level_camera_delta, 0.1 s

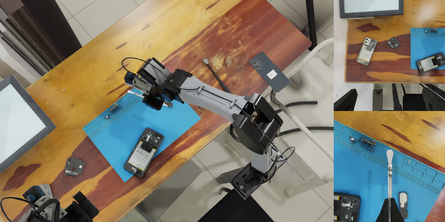R -65 997 316, -41 91 10, 38 7 92, 5. L -244 764 -45, -33 87 36, 75 1 66, 92. Camera 1090, 0 97 26, 100 0 0

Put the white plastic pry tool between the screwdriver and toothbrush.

R587500535511531505495 L500500500500500500500
